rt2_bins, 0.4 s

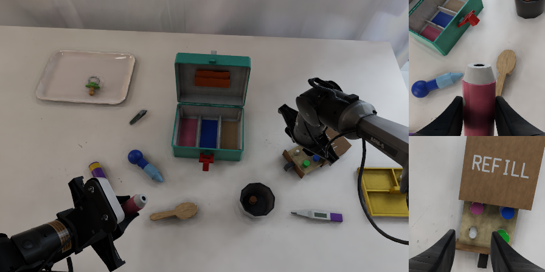R 354 -212 70, 16 -17 -97, -79 -61 -2, 33. L 157 160 143, 54 -47 -70, -80 -54 -25, 29. Camera 6 10 693, 50 2 -87, 5 -100 1

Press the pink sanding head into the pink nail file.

0 131 125 128 127 128 117 170 128 128 128 128 128 128 255
